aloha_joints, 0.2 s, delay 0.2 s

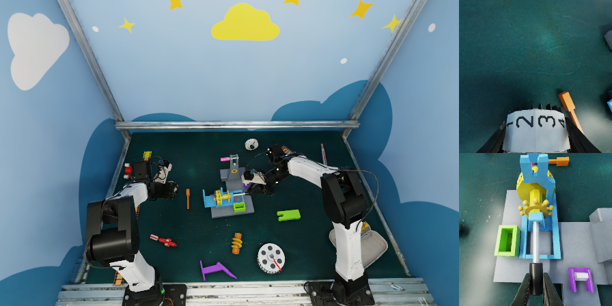R joints 26 123 87 -41 -43 -70, 363 -33 60, -13 69 -71, 99 14 -4, 15. L joints 10 98 52 -14 22 17, 387 301 53, 50 -31 -80, -28 -94 19, 57. Camera -112 78 906, 63 -3 -78, -2 -100 2
[0.167, 1.710, 0.906, -0.237, 0.386, 0.298, 0.63, 0.459, 2.153, 1.518, -0.722, -0.759, -1.229, 0.16]

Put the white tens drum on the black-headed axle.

[0.145, 1.715, 1.029, -0.470, 0.307, 0.079, 0.18, 0.459, 2.153, 1.518, -0.722, -0.759, -1.229, 0.00]
